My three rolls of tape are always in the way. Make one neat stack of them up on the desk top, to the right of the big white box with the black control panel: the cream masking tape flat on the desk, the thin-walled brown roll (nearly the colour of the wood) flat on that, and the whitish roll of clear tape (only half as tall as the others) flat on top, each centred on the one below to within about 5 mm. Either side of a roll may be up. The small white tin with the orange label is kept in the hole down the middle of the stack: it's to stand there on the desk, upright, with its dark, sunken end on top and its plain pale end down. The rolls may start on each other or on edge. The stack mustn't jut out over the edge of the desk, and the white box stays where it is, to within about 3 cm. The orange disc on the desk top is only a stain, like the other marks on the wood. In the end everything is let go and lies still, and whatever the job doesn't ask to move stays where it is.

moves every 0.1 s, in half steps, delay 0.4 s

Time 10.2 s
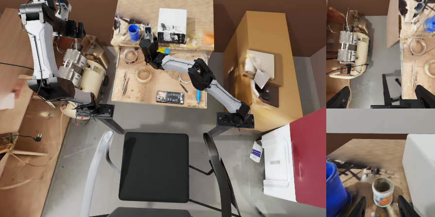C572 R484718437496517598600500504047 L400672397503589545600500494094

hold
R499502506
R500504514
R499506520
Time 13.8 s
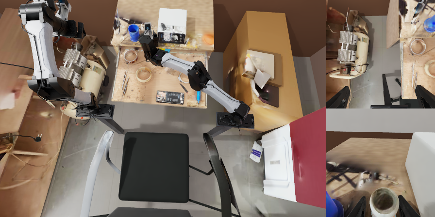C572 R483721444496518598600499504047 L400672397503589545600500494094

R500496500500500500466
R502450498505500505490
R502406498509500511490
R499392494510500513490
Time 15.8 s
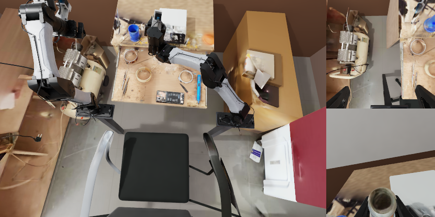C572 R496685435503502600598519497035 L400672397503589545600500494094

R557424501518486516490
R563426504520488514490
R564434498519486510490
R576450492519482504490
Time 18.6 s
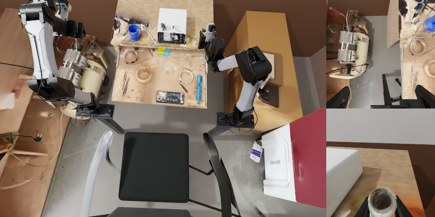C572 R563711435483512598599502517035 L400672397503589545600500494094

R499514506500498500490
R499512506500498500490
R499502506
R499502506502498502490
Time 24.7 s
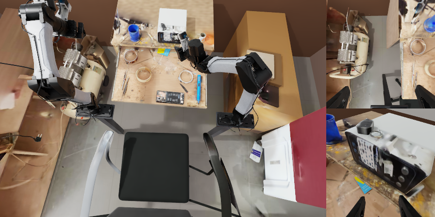C572 R525714414456544578585492552050 L400672397503589545600500494094

R444548453476484485500
R447552450476484483500
R451556448473484481500
R436558442471482479500
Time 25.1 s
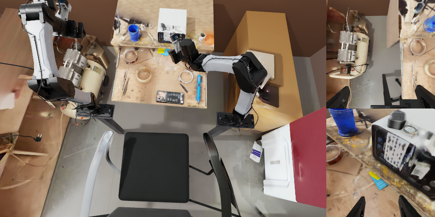C572 R515717409452553570580492560050 L400672397503589545600500494094

R451552448476484485500
R455556445476484483500
R463558448476486483500
R456556451478484483500
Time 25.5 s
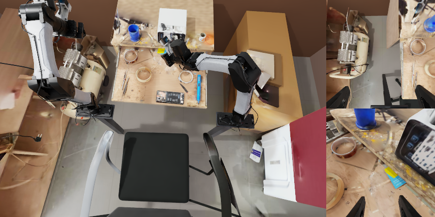C572 R506718404450560563575493566050 L400672397503589545600500494094

R459554449478484485500
R466554456480486486500
R476552469482488488500
R481550476486490488500
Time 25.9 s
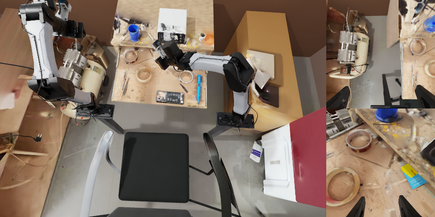C572 R496721397449568552567494574050 L400672397503589545600500494094

R481548478489490489500
R481544478489490491500
R481542478489490491500
R483542480491490491500
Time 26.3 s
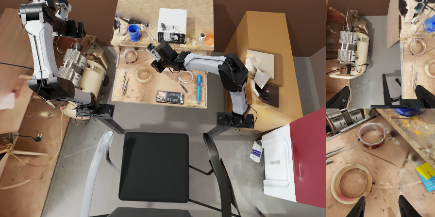C572 R491724393448573545563496578050 L400672397503589545600500494094

R483540480491490491500
R487538479493492493500
R492536481493492493500
R496534484495494493500
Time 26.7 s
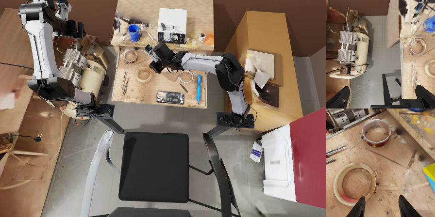C572 R488726392448575541561498579050 L400672397503589545600500494094

R496534486495494493500
R496532486495496495500
R496532486495496495500
R498528488495496495500
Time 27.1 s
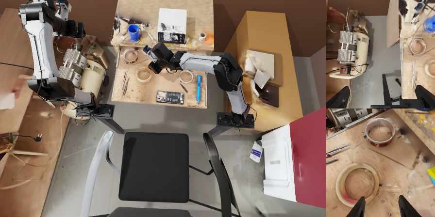C572 R487727392448576539559499581050 L400672397503589545600500494094

R499518492
R499508496
hold
R498496500
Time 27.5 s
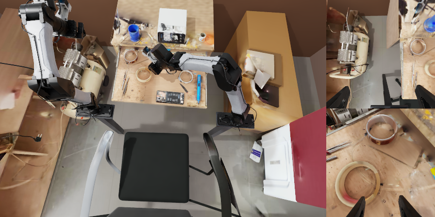C572 R486730391449577538558499581050 L400672397503589545600500494094

hold
hold
hold
R487518506500500502480
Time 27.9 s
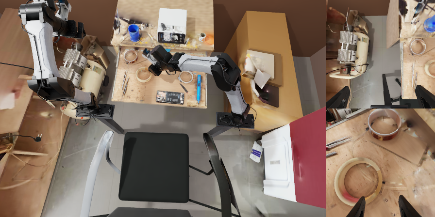C572 R486732390449578536557499582050 L400672397503589545600500494094

R475532511500500502480
R475534511500500502489
R475534511
R475522513
R472512518505500507500
R476512515505502507500
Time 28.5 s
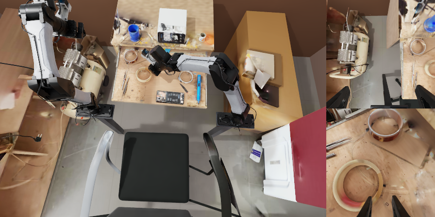C572 R485734391450579536557499582030 L400672397503589545600500494094

R481512512503502506500
R483510512503502506500
R484508514503502506500
R484508514503502506500
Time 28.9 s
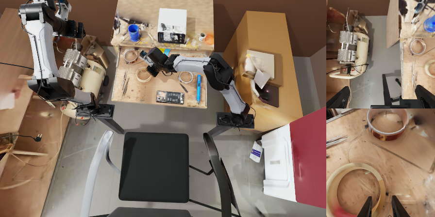C572 R482739392450579535557499582030 L400672397503589545600500494094

R484510514503502506500
R487506512
R493504509
R495498507
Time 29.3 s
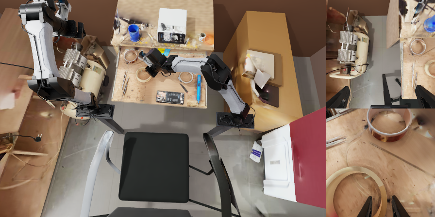C572 R480742393449578536557499582030 L400672397503589545600500494094

R495496507
R495496507
R497496506
R497498506
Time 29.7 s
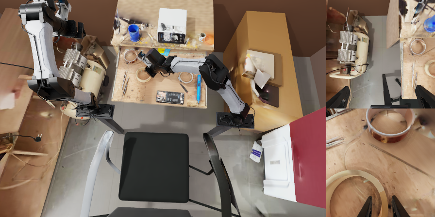C572 R479743394449578536557499582030 L400672397503589545600500494094

R499500504
hold
R502504502
R504504501
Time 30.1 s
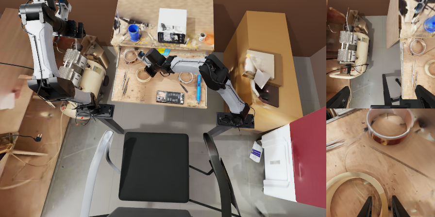C572 R478743394448577537557499582030 L400672397503589545600500494094

R504504501
R504504499
R504504499
R504504499
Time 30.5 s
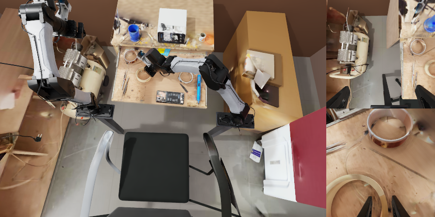C572 R478742394447576537557499582030 L400672397503589545600500494094

R504504499
R504504499500500498470
R502504500500500498470
R502504500500500498489
R502504500500500498491
R502504500500500498491
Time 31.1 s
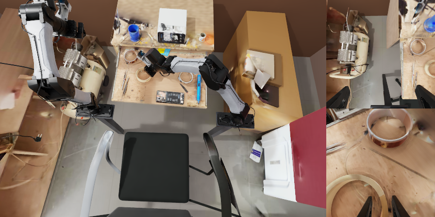C572 R478742394447576537557500582021 L400672397503589545600500494094

R502504500500498498491
R498470502502498504491
R494438503507498509491
R499426504507500509491
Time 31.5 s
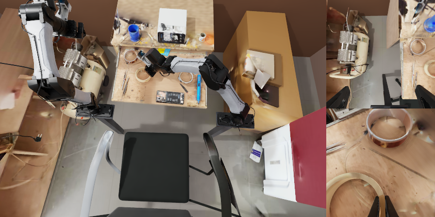C572 R478742394447576537557500582010 L400672397503589545600500494094

R503414506507500509491
R529404504504500503491
R553396501504498498491
R574398509501500496491
R585404519499502496491
R588418523499504494491
R587428521498504496491
R585432515498504498491
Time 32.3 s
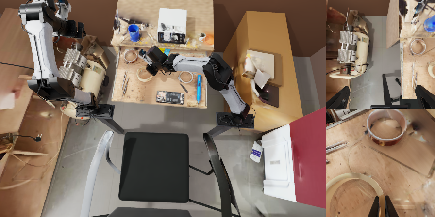C572 R480738393449578537557499582010 L400672397503589545600500494094

R583430516498504500491
R556436511
R554432513501502504491
R560434513501502504491
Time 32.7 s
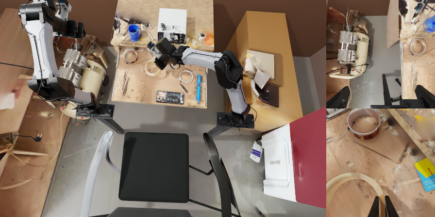C572 R494729398454581537561498579010 L400672397503589545600500494094

R576432515499504504491
R560438513501504506491
R560436515503506508491
R562438510503506508491
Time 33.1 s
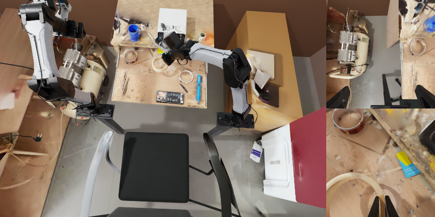C572 R506725402458583537565498576010 L400672397503589545600500494094

R574438513501508508491
R556440509503504508491
R561438517505506509491
R562440512503506510491
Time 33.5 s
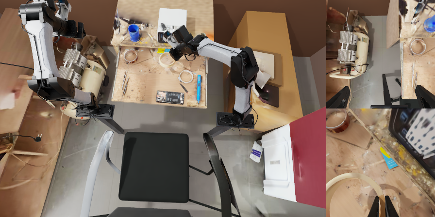C572 R517721406461584538569499572010 L400672397503589545600500494094

R574440513503510510491
R556444511505506509491
R558444513507508509491
R560444513507508509491
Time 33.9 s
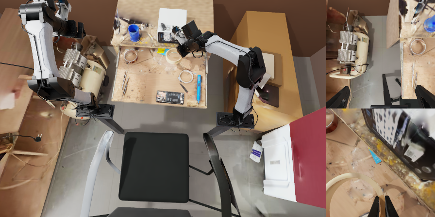C572 R527717409462584540574501568010 L400672397503589545600500494094

R574444515507512509491
R558446513507510509491
R558444515509510509491
R557448517511512509491
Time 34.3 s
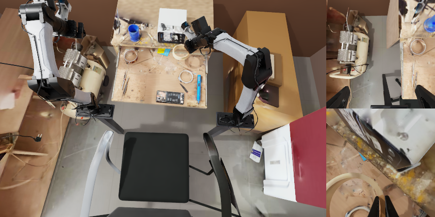C572 R537714412464583543579503562010 L400672397503589545600500494094

R569448521511514511491
R555450517511510509491
R554454527513512508491
R551462534515514508491
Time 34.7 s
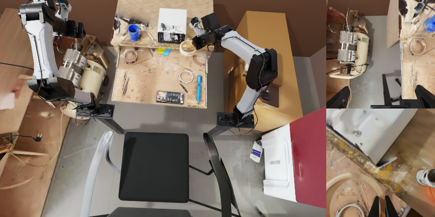C572 R547711416466582546583503555010 L400672397503589545600500494094

R562466545515518508491
R547466536515514508491
R544472547517516506491
R535482552517516506491
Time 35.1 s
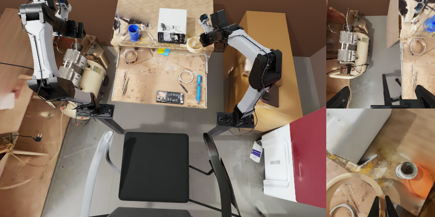C572 R558709420470581550588504547010 L400672397503589545600500494094

R536488558517516504491
R535492556515516504491
R526482543514514502491
R515470542519512504491
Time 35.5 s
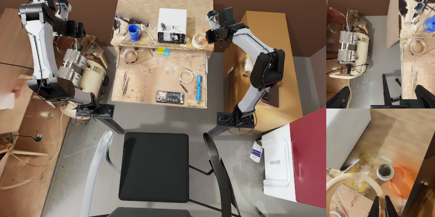C572 R566709425473580554592503540010 L400672397503589545600500494094

R508466543519510504491
R508468545519508504491
R509470543516508502491
R511468539516508502491
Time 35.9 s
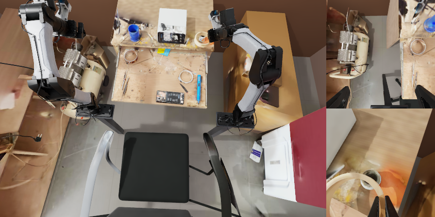C572 R571713431478579557594503533010 L400672397503589545600500494094

R511470537516508502491
R511472537516508502491
R513472537514510502491
R512472529512508502491
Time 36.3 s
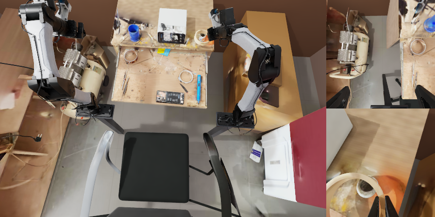C572 R571713434478577560595502531010 L400672397503589545600500494094

R509472523512506502491
R506464519512504502491
R504462520512504502491
R504464518512504502491
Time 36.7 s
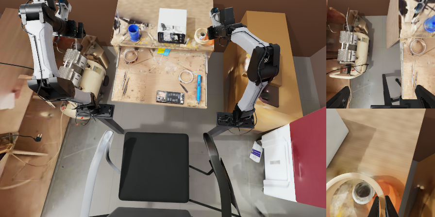C572 R572714437480576562596501529010 L400672397503589545600500494094

R504462518512504502491
R504466516512504502491
R504470514510502503491
R501476508506502501491
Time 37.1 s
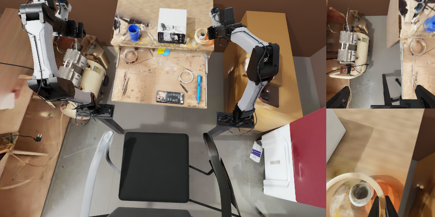C572 R573714438481576563596501528010 L400672397503589545600500494094

R501480504
R498486500
R499494496
R499496494
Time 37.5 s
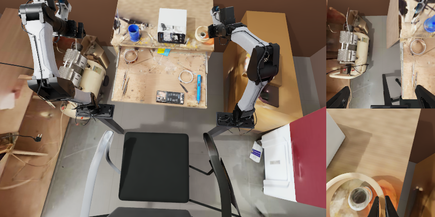C572 R573712440482573565596500527010 L400672397503589545600500494094

R499498494
R499498494
R499500494
R499504494
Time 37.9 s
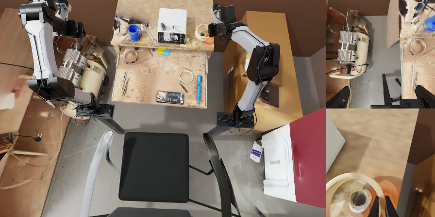C572 R573711441482572567596500526010 L400672397503589545600500494094

R499506494
R499508496
R499508496
R499508496
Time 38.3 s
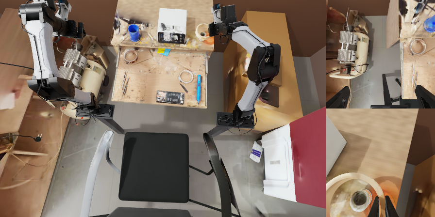C572 R573709441481571567596500526010 L400672397503589545600500494094

R500506498
R500506498
R502506498
R501526504496498501491
R501542508
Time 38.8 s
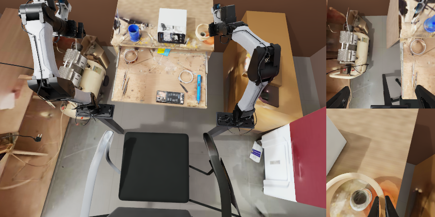C572 R573709440482572567596500526010 L400672397503589545600500494094

R499546508494498501491
R499556510492498499491
R500558512492500499491
R499556510494498499491
R499546510
R499542510496498501491
R499542510
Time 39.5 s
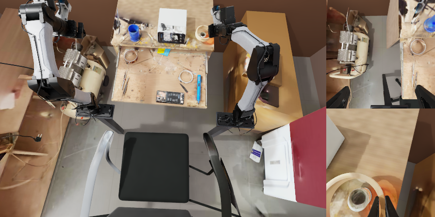C572 R574712440482573566596500526010 L400672397503589545600500494094

R499544510496500499491
R499546508
R501546508494498499491
R499542508
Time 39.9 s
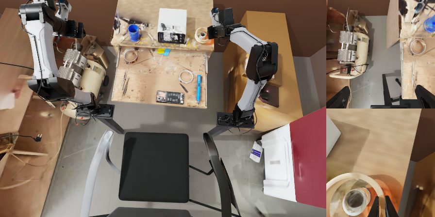C572 R573716440482575564596500526010 L400672397503589545600500494094

R499536508
R501528508
R501524508
R501522508
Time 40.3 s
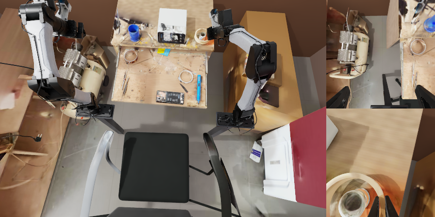C572 R573719440483575563596500526010 L400672397503589545600500494094

R499520508
R499510506
R497506504
R496506502
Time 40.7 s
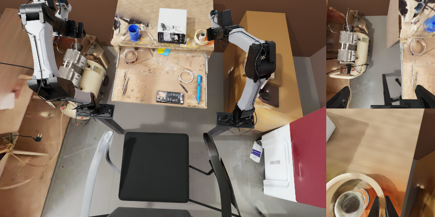C572 R574721441483576562596500526010 L400672397503589545600500494094

R498506502
R498506500
R498504500
R500504498
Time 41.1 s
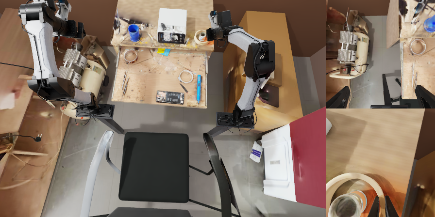C572 R574722441483576562597500526010 L400672397503589545600500494094

R500504498
R500504498
R500504498
R500504498
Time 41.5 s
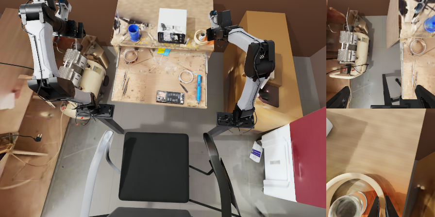C572 R574722442482576562596500527010 L400672397503589545600500494094

R499504496500502500514 L500500500500500500460
R499504496500502500514 L500500500500500500460
R499504496500502500512 L500500500500500500460
L500500500500500500470
R501496496 L500500500500500500479
R502496498 L500500500500500500493
R502494498
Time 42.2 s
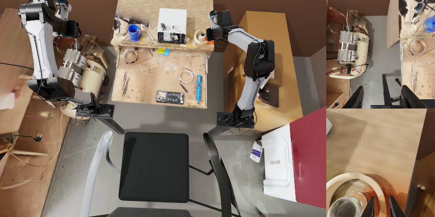C572 R573723442482576562596500527023 L400672397503589545600500494051

R501494496
R501494496
R502470498504500501500 L501494496502500500500
R504444498510500503500 L501486492506500501500
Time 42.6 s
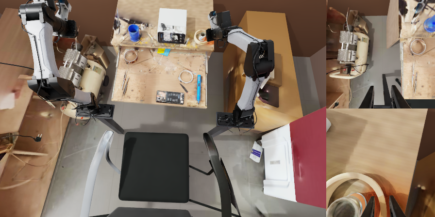C572 R573724442482576562596501527023 L400672397503589545600500494026

R503434494510500503500 L519504510508508501500
R501430494512500502500 L536522528512516500500
R499446496508500501500 L536526530510516499500
R501458494 L543532541512518498500
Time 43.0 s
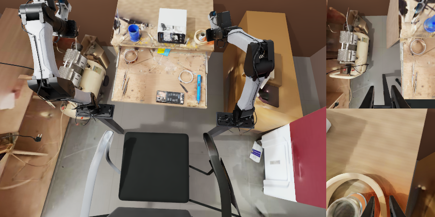C572 R573723442482576562596501527023 L400672397502589545600500494026

R503464492504500501500 L548532548516520498500
R503456492 L561542553518526498500
R501454496508500501500 L545524541516518496500
R502436486508500501500 L543518537518518496500
